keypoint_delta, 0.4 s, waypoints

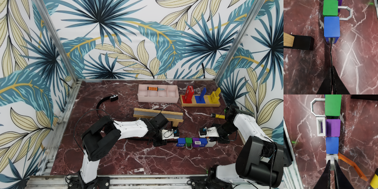R 399 788 323, -21 98 -1, 1 1 100, 8. L 144 829 327, 53 85 0, -2 1 -100, 4. Camera 865, 1 77 63, 100 -1 0

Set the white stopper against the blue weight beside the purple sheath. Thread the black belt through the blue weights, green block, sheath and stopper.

R500500500500500508500500492 L529500500499501502499502493
